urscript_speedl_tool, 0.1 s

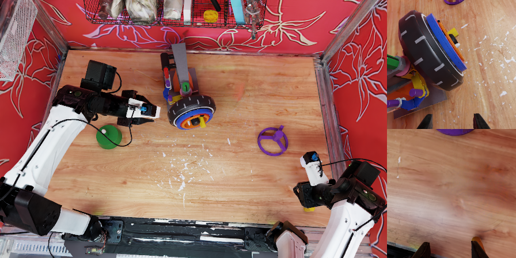R 335 772 112, -13 96 27, 98 8 17, 40. L -134 669 325, 69 71 16, -15 35 -92, 37. Camera 890, -1 93 38, 100 1 0

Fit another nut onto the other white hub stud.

speedl(in_tool([-0.067, 0.058, 0.025, -0.10, -0.30, -0.12]), a=5) # right
rq_move(146) # right
speedl(in_tool([0.000, 0.000, 0.000, 0.00, 0.00, 0.00]), a=5) # left
rq_move(154) # left
